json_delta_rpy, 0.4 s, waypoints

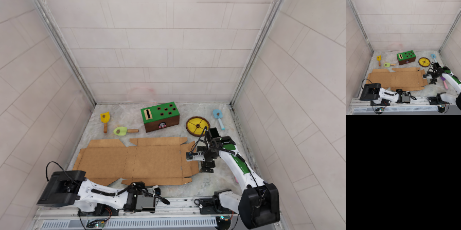R 189 -217 114, 3 34 -94, -100 -3 -4, 93. L 101 109 22, 63 0 -77, 77 1 63, 28. Camera -122 -58 893, 64 -2 -77, -2 -100 1

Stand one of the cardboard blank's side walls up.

{"right": {"position": {"x": -8.3, "y": 0.1, "z": 3.4}, "rotation": {"roll": 0.0, "pitch": 2.0, "yaw": 0.8}}, "left": {"position": {"x": 0.0, "y": 2.0, "z": 0.0}, "rotation": {"roll": 0.3, "pitch": -0.5, "yaw": 0.0}}}
